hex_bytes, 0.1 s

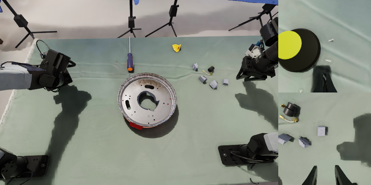R 450 481 318, 0 100 3, 96 1 -26, 32. L -346 567 350, -31 80 52, 87 2 48, 6. Camera 589, 3 89 45, 100 -3 0

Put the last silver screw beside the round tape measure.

800800800800800800A788058027FF800800800FFF
